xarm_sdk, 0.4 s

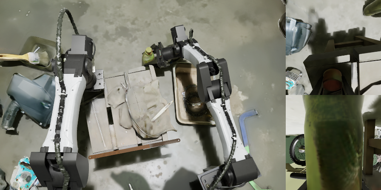R 570 -175 147, 24 91 -35, -96 26 2, 55. L 460 73 340, 12 -3 -99, -30 -95 0, 29. Camera 160 10 1094, 26 -11 -96, -37 -93 1
right.set_servo_cartesian([569.6, -174.9, 146.8, 176.8, 69.6, -108.4])
right.set_gripper_position(505)
left.set_servo_cartesian([460.3, 72.6, 340.0, -179.8, -7.2, -17.4])
left.set_gripper_position(269)

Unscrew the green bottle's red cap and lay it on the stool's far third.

right.set_servo_cartesian([569.5, -175.1, 145.1, 175.7, 69.3, -109.3])
right.set_gripper_position(849)
left.set_servo_cartesian([460.7, 71.9, 342.0, -179.9, -7.2, -17.4])
left.set_gripper_position(471)
